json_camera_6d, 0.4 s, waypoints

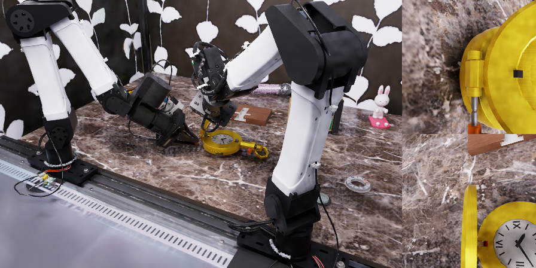R 28 -54 942, -3 16 99, 84 53 -6, 10. L -23 16 983, 76 41 50, 65 -53 -55, 9. Camera 527, -1 -88 -48
{"right": {"position": [0.028, -0.054, 0.942], "rotation": [0.537, -0.829, 0.154, 0.843, 0.535, -0.058], "gripper": 0.010}, "left": {"position": [-0.023, 0.016, 0.983], "rotation": [-0.043, -0.743, 0.667, 0.648, -0.529, -0.548], "gripper": 0.009}}

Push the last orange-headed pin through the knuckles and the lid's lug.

{"right": {"position": [0.027, -0.053, 0.943], "rotation": [0.537, -0.829, 0.157, 0.843, 0.535, -0.053], "gripper": 0.000}, "left": {"position": [-0.023, 0.016, 0.986], "rotation": [-0.048, -0.747, 0.663, 0.656, -0.524, -0.543], "gripper": 0.000}}
